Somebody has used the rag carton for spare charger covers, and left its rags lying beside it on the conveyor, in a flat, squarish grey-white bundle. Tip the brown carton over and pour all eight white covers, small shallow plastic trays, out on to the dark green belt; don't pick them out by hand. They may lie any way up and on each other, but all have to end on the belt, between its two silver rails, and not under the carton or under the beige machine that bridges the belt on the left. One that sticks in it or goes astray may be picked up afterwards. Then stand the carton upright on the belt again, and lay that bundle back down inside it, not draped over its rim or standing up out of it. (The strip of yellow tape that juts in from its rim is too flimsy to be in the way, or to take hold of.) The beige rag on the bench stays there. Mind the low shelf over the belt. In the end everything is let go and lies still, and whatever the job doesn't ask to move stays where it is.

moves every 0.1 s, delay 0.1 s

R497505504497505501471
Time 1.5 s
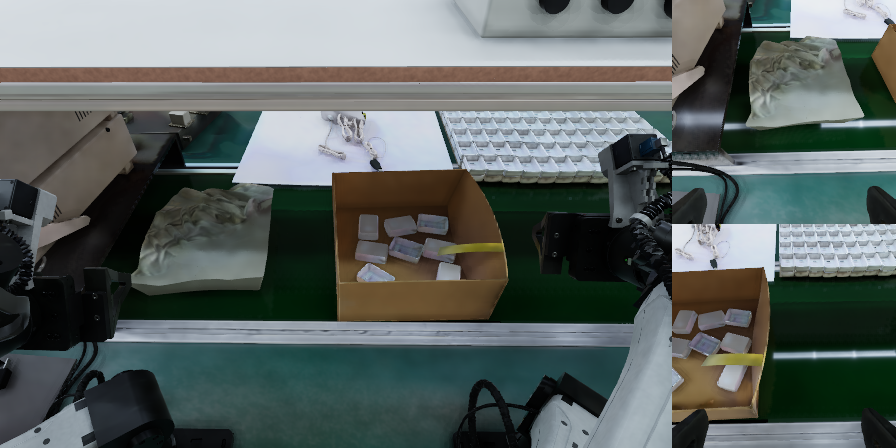C543 R574587340502555584600502497094 L431585321502555584600500497094

R494510507494510501471
R483512513494511502485
R483510515496516502500
R492504515500520502500
R495502516502521502500
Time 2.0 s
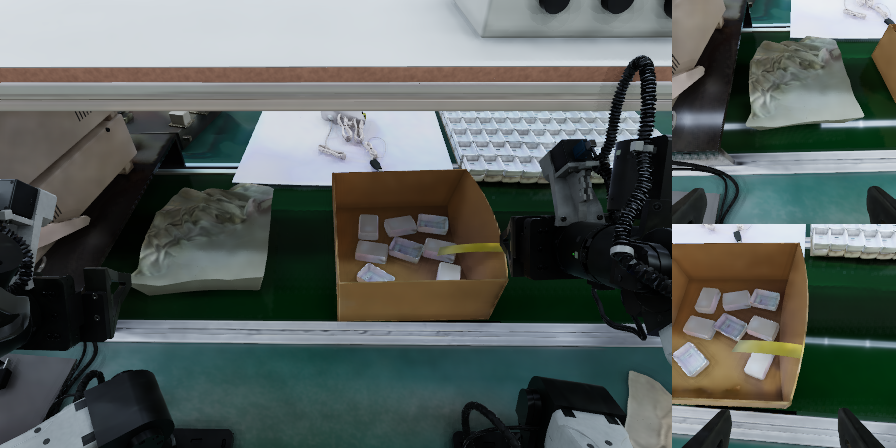C543 R560593342494564577600503506066 L431585321502555584600500497094

R492503518502519503500
R481503518502513504500
R485500516503511504500
R484500514502510503500
R477501513502507503500
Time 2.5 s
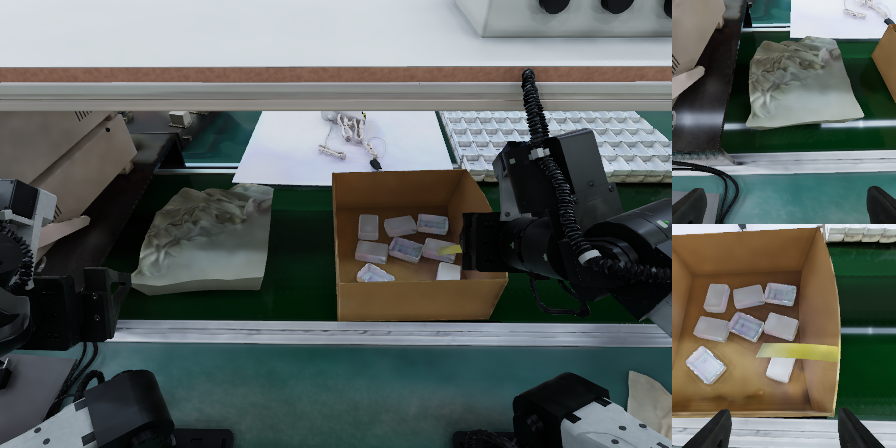C543 R550598347499568573600504498066 L431585321502555584600500497094

R467502513501504503500
R475497513502505503500
R475494514503506503500
R470491514503505504500
R461492514502503504500
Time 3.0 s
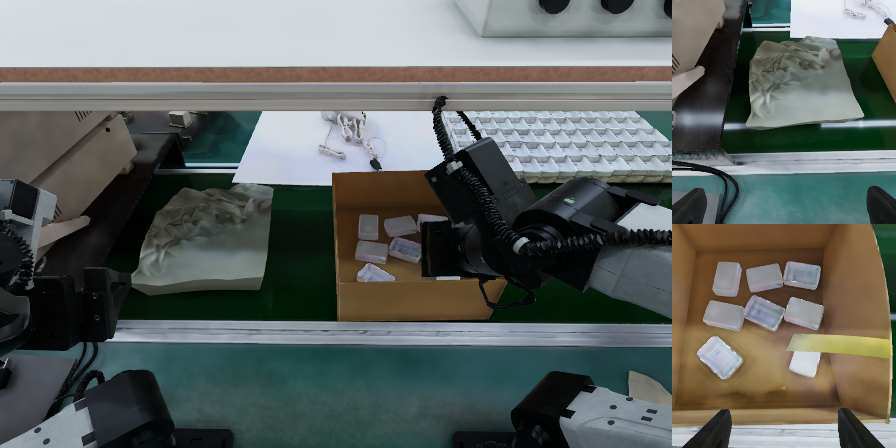C543 R539605348499575566600501500066 L431585321502555584600500497094

R473490513503504504500
R473493513502504504500
R470494513502504503500
R461496513500502502500
R458499514498502502500
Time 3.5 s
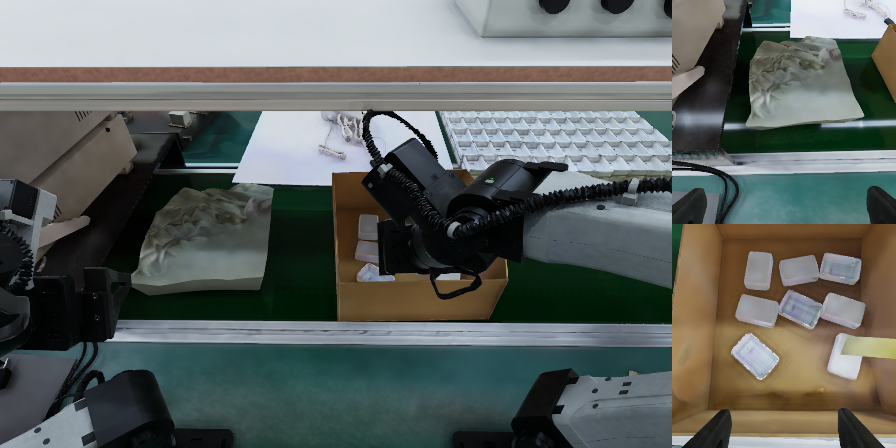C543 R525608350498579562600500503066 L431585321502555584600500497094

R460499515498502502500
R463499515498502502500
R474497511499502502500
R477496510499502503500
R479495509499501503500
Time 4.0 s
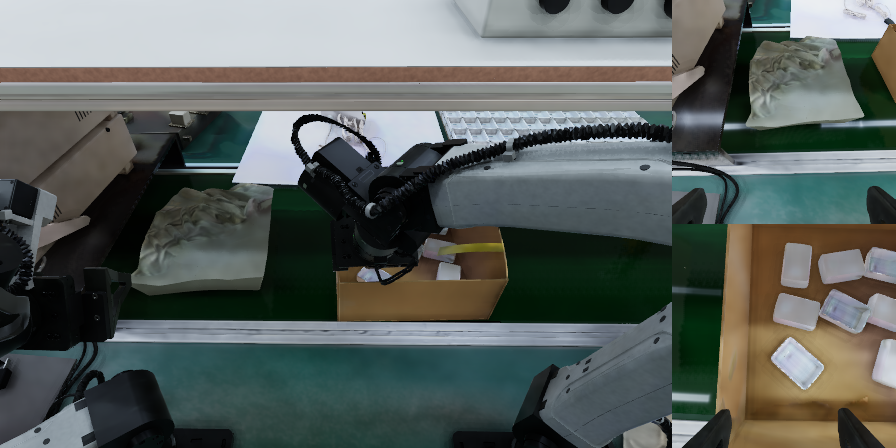C543 R512611354500582557600498503066 L431585321502555584600500497094

R478496509
R481498507
R483498506499501501500
R485497506
R485497505499501502500
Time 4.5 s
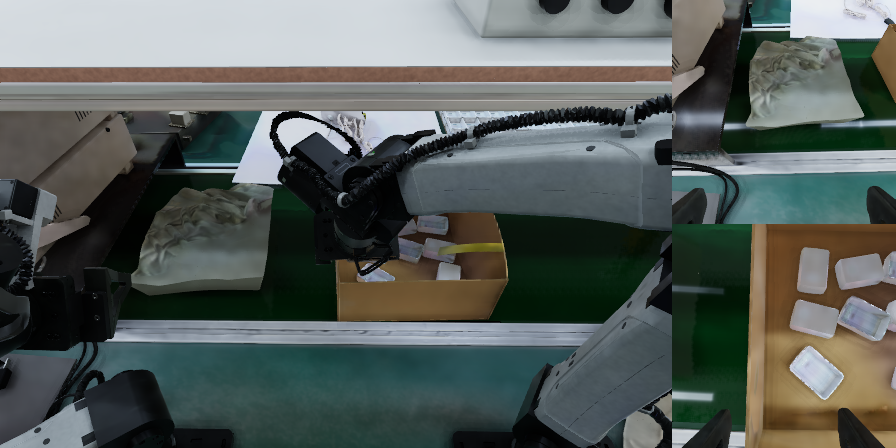C543 R506612357500583555600498503066 L431585321502555584600500497094

R488498504
R488498503
R489498503499500501500
R491497502
R493496501
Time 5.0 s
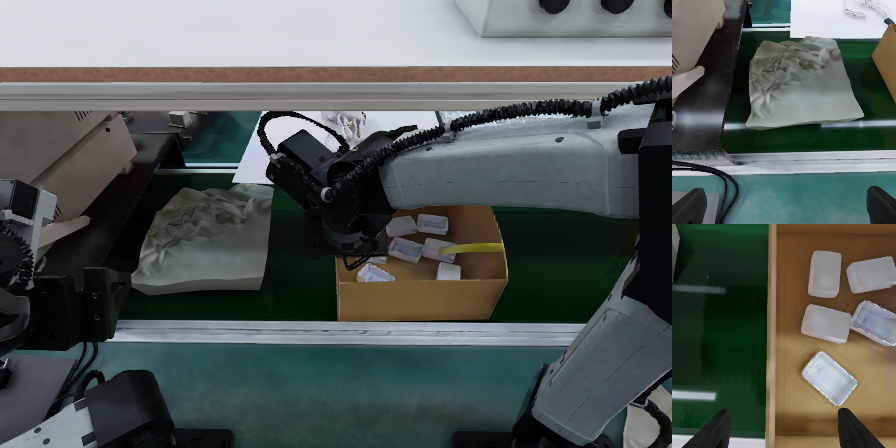C543 R503612358499584554600499503066 L431585321502555584600500497094

R495496500
R495497500
R496497500
R496497500
R497497499
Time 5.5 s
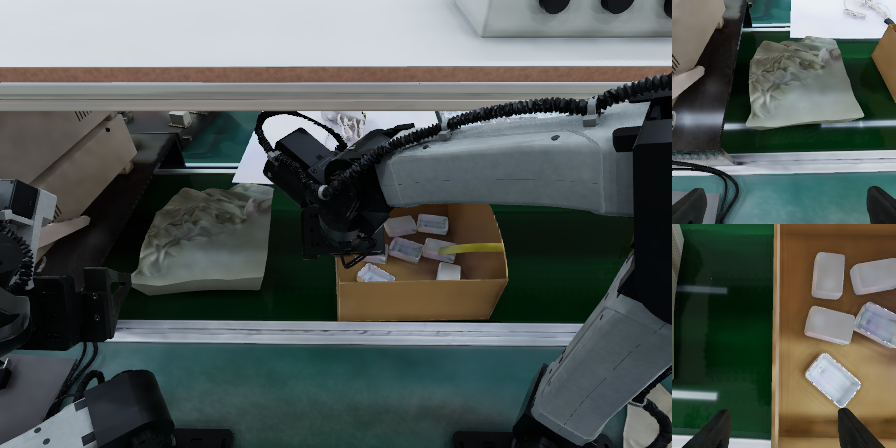C543 R501612359498584555600500504066 L431585321502555584600500497094

R499499498
R501501498
R502502498
R502501499
hold
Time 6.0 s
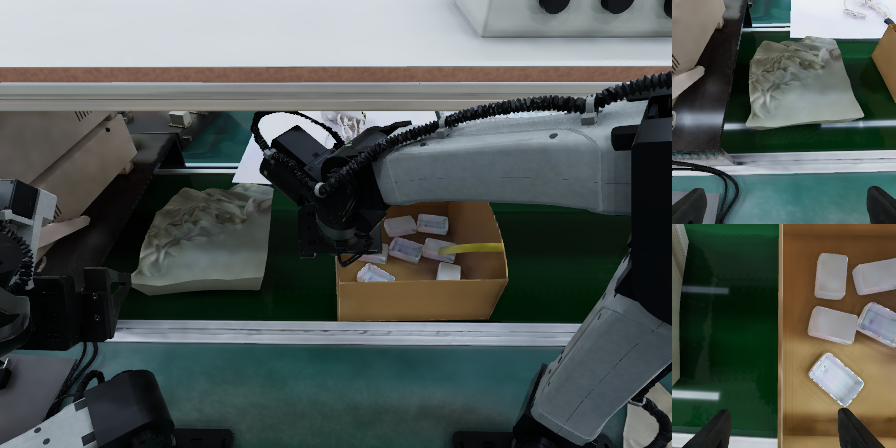C543 R501611358498584554600500503066 L431585321502555584600500497094

hold
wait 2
R498511503
R498519504
R497525505
R498525505
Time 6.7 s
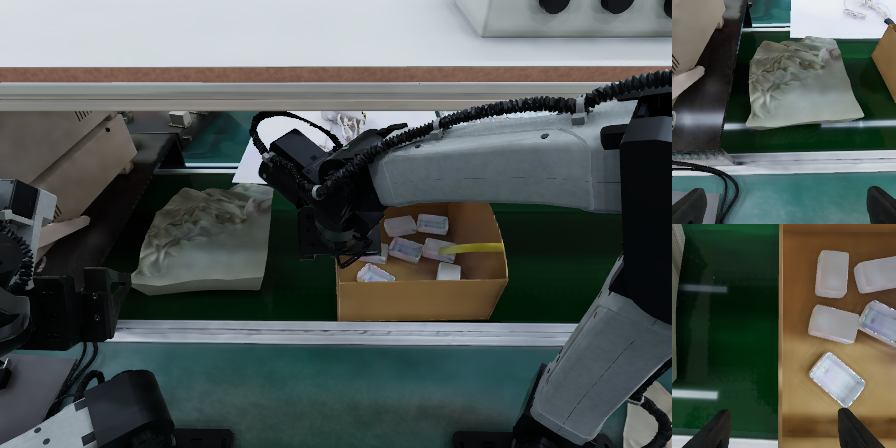C543 R501613359499584554600499503066 L431585321502555584600500497094

R498522505
R498518505
R499517505
R500517504
R500516504
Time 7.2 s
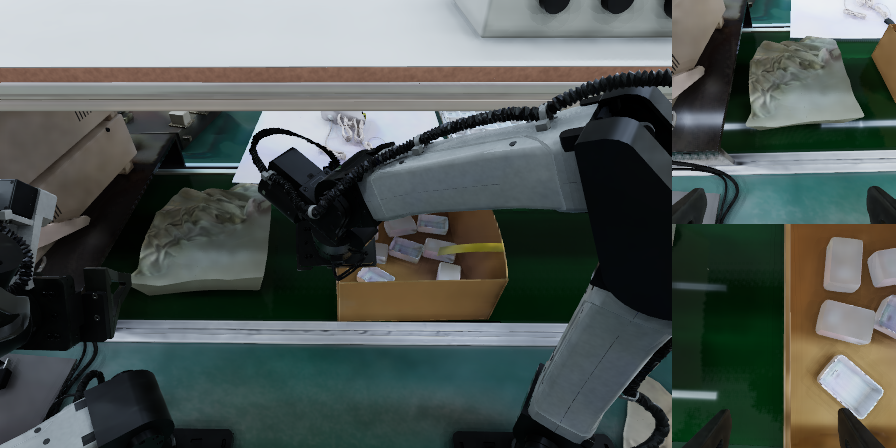C543 R499619359499584553600499503066 L431585321502555584600500497094

R500516504
R501516504
R502514503
R503511502
R503508502
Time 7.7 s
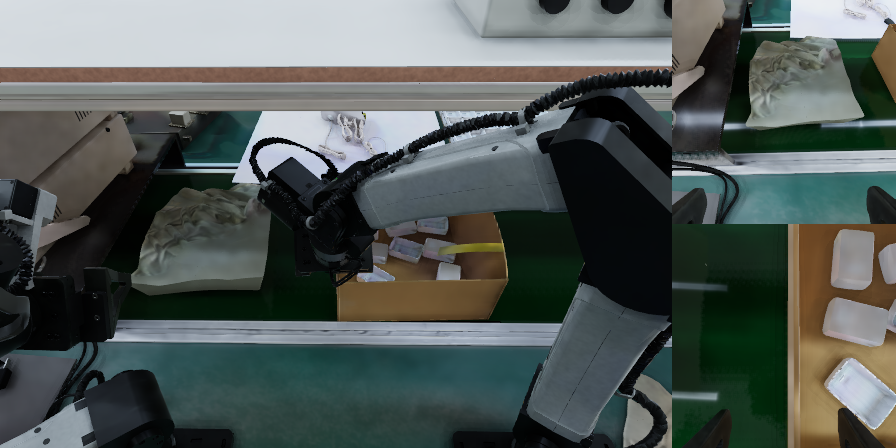C543 R499623360498584554600500503066 L431585321502555584600500497094

R503507502
R504508501
R504508501
R504506501
R502503502
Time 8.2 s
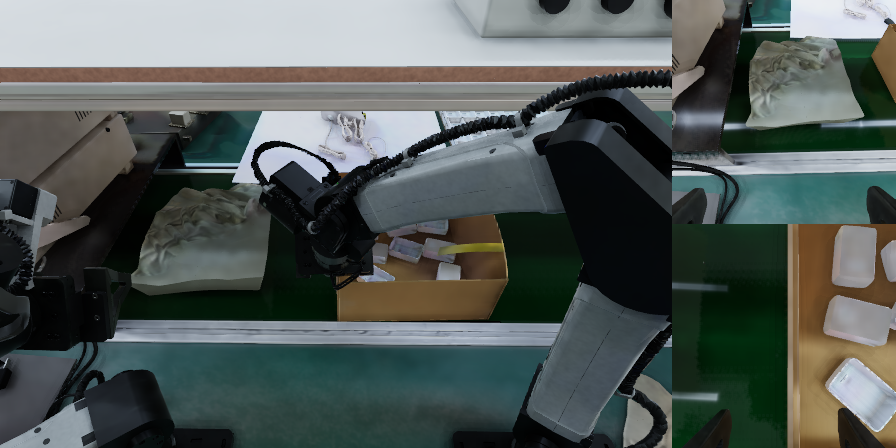C543 R499624360498584554600500503066 L431585321502555584600500497094

R501501502
hold
hold
hold
hold
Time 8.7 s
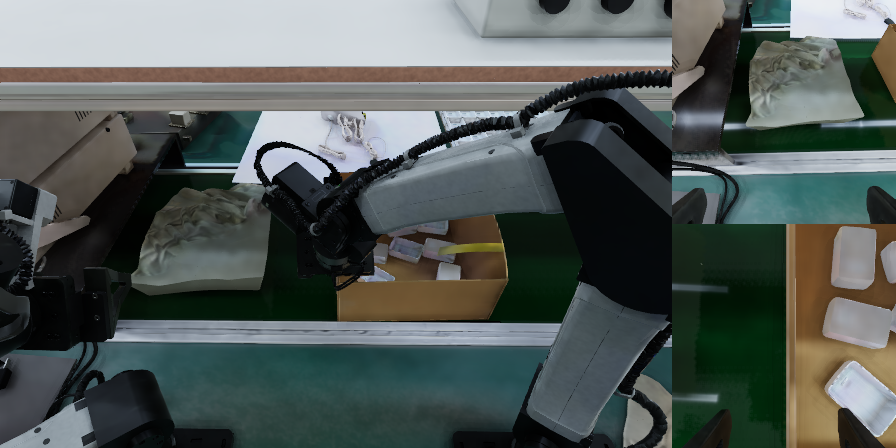C543 R499625360498584554600500503066 L431585321502555584600500497094

hold
R501500500500501500460
R501500500500501500460
R500500500500501500460
R500500500500501500474
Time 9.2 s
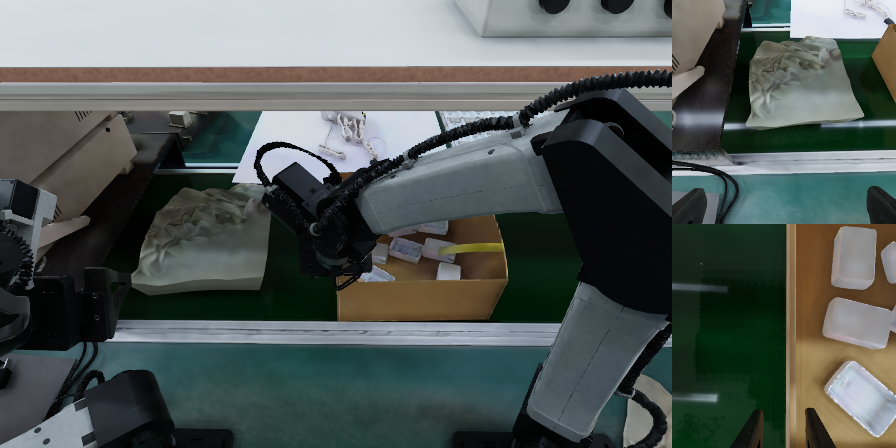C543 R499625360498584554600500504020 L431585321502555584600500497094

R501500500500501500487
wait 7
R500495500
R500490500
R500482500
R499475500
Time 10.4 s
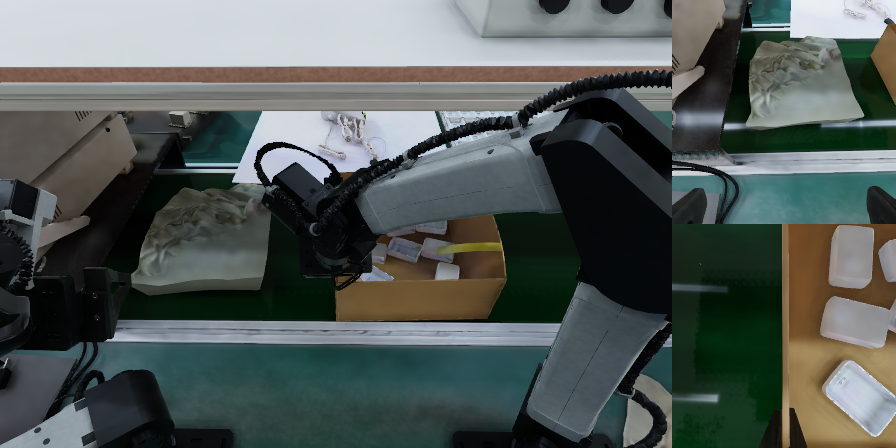C543 R499625360498584554600500503003 L431585321502555584600500497094

R499476501
R500479501
R500481502
R499481504503500501498
R499481504503500501498
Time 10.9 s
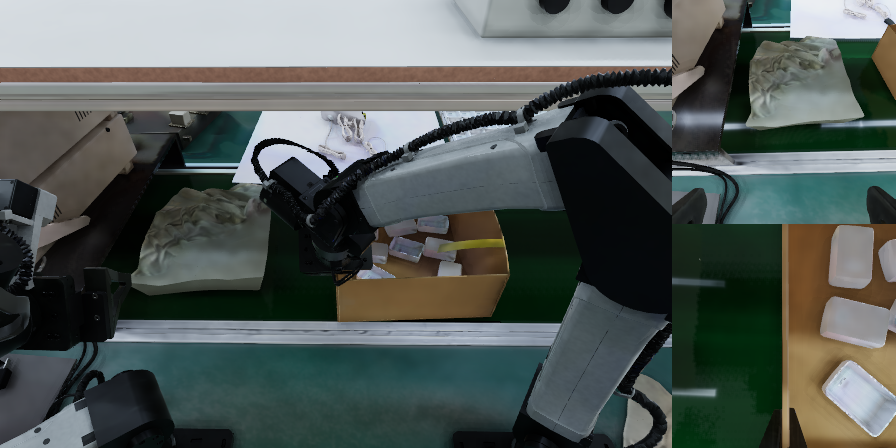C543 R499623360499586552600499503003 L431585321502555584600500497094

R498481504503500502498
R499483504504500502498
R499485504504500502498
R499488504503500502498
R499492504
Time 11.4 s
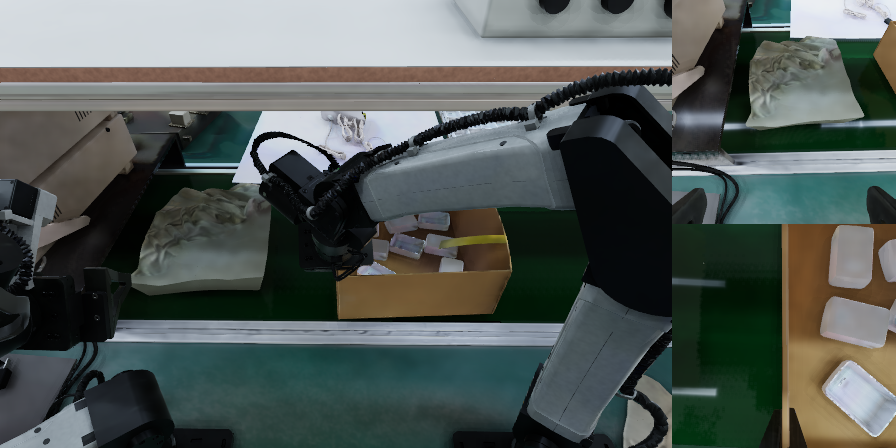C543 R499620359499585552600499503003 L431585321502555584600500497094

R500496503
R501499502
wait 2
R505492490500501504498
R508484480500502508498
R516472465500503515498
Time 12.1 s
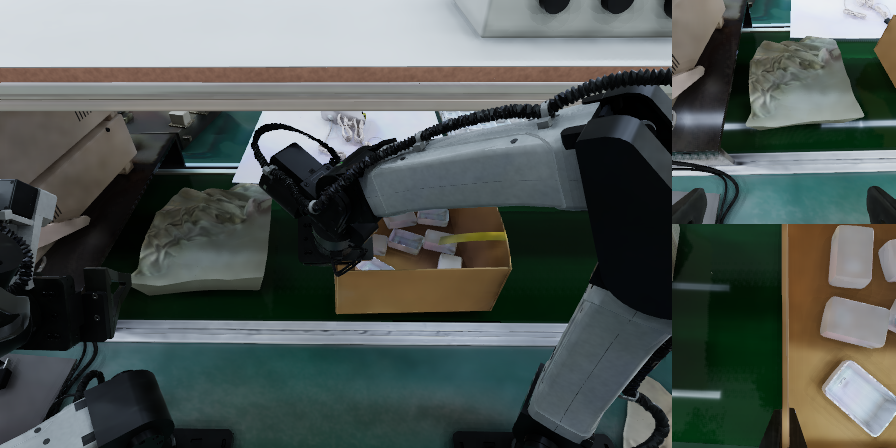C543 R499617360496584554600502503003 L431585321502555584600500497094

R523469454498504520498
R522470450496502522498
R517471452494499523498
R511477461492496523498
R507482468490492523498
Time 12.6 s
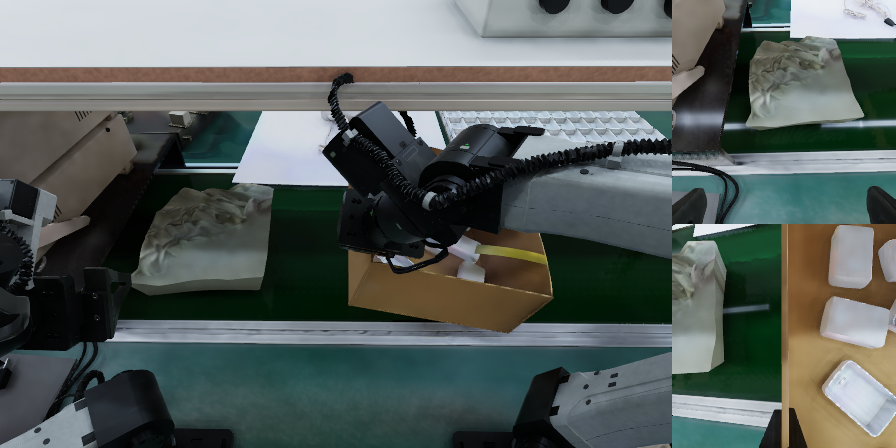C543 R509596347475576560595531500003 L431585321502555584600500497094

R507486476488492524498
R508486481488492525498
R505484483490490526498
R501480483493487527498
R498479484497485528498
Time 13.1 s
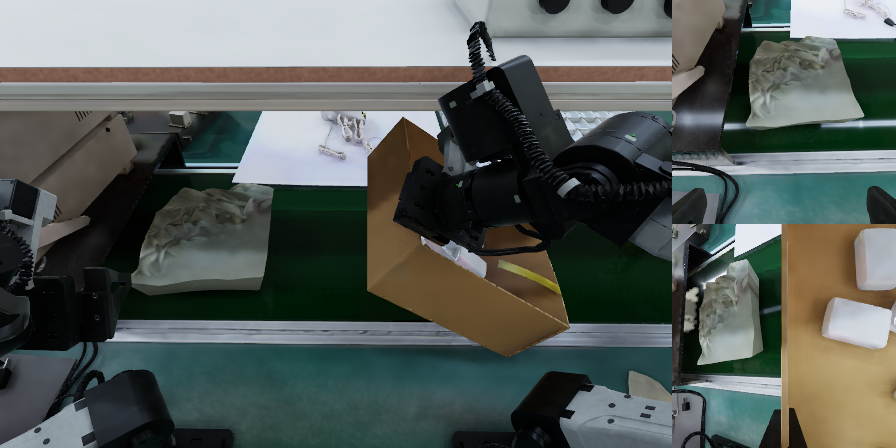C543 R520583343454568557581559495003 L431585321502555584600500497094

R495478486500484529498
R496478488503483530498
R496475491507483531498
R499471498511484531498
R500466504516485530498
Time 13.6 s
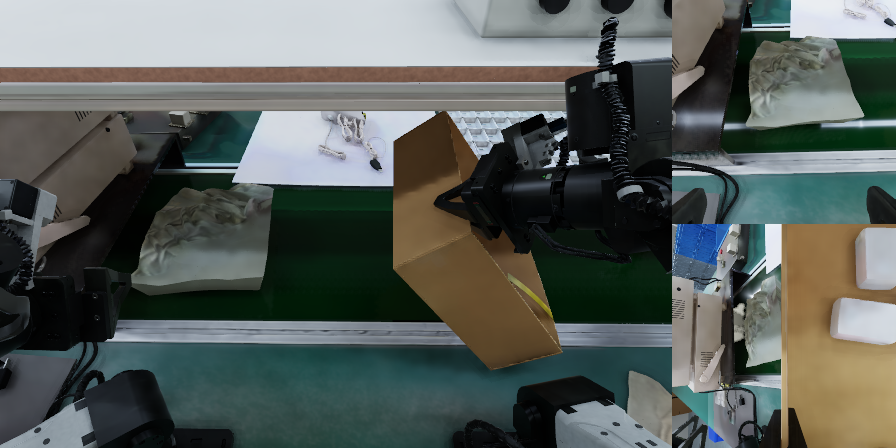C543 R531577342439552560559580490003 L431585321502555584600500497094

R503460511522485528498
R505456514526485526498
R497461508524484519498
R500464510524485515498
R505468513523487511498
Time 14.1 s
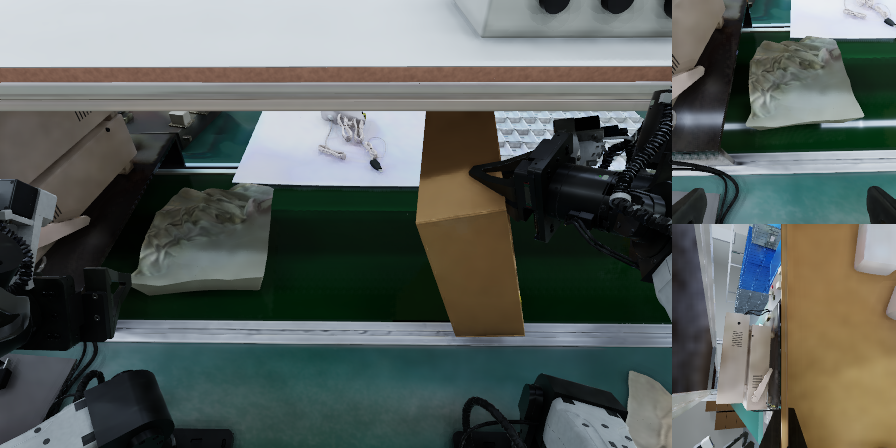C543 R540570349433525570534594500003 L431585321502555584600500497094

R511472515522489510498
R513472515525492507498
R512472515527493506498
R513484514521495508498
R516496515514497510498
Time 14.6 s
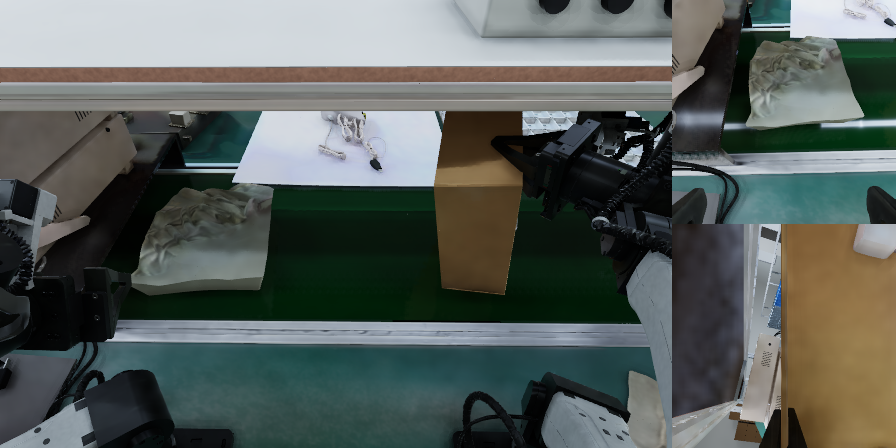C543 R550565359435501576520597517003 L431585321502555584600500497094

R515503513510498510498
R515504514506501512498
R513498514505503513498
R512487514507506513498
R514485514508508513498
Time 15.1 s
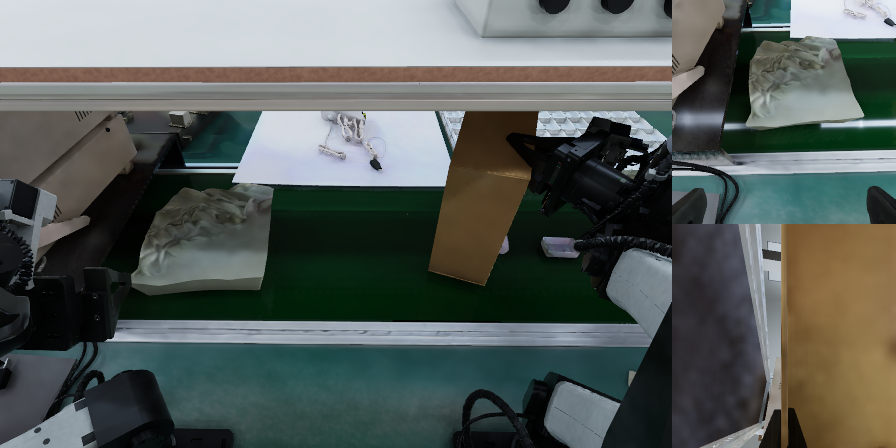C543 R558568367442490581504599515003 L431585321502555584600500497094

R513487510508507514498
R510488507508506514498
R509493503508506513498
R509497501508506512498
R509500500507506511498
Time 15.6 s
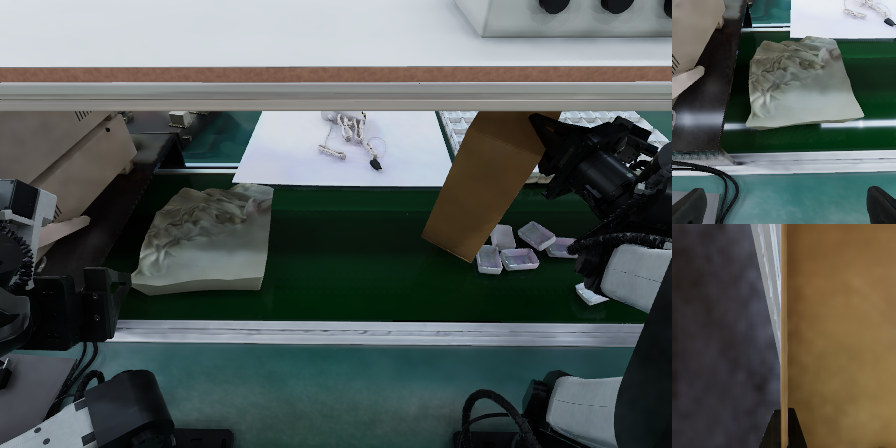C543 R566565372458478588490597520003 L431585321502555584600500497094

R507502499506505511498
R504501497507505510498
R502501497507506510498
R501500495507506510498
R500499493507507509498
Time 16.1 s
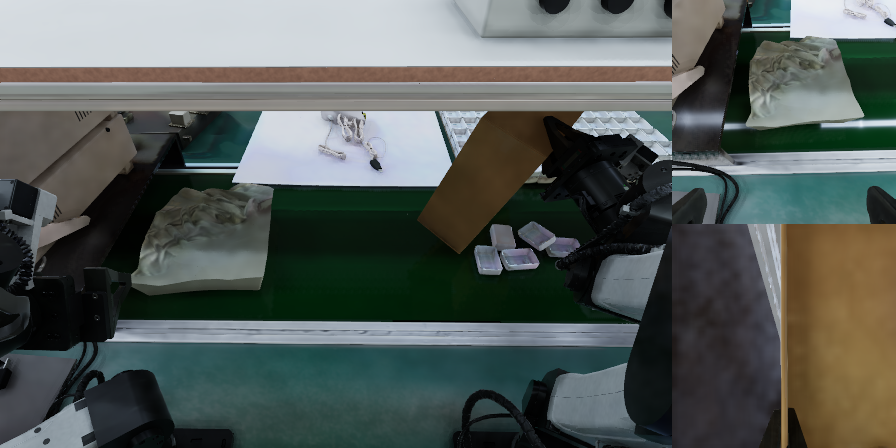C543 R572566374474471592480595525003 L431585321502555584600500497094

R498496491508507509498
R495492488510506509498
R490490487510502507498
R487489487510499505498
R484491488509497503498
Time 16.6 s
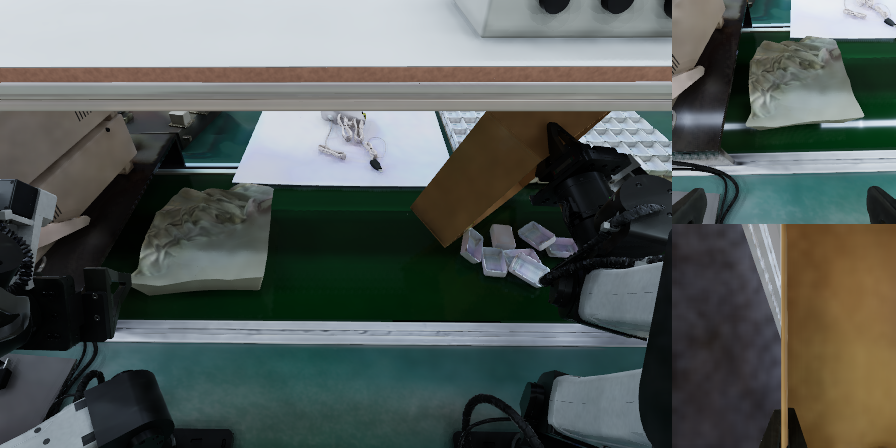C543 R574568374490467594473592529003 L431585321502555584600500497094

R481492489509495502498
R482492489508494501498
R485490489508494500498
R487490490507494499498
R486491490507494499498
